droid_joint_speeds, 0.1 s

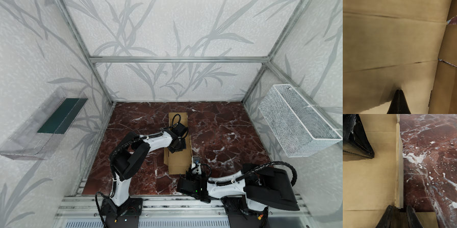R joints 78 99 34 -7 54 69, 191 -69 21, 82 -1 -57, -1 -100 -1, 17. L joints -41 115 72 -28 8 -46, 306 -4 16, 15 -33 -93, 2 -94 33, 0. Camera -49 60 798, 64 0 -77, -1 -100 0

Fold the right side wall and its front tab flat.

[0.05, 0.03, 0.02, -0.02, 0.04, 0.06, 0.90, 0.01, -0.01, -0.02, 0.01, 0.00, 0.01, 1.00]
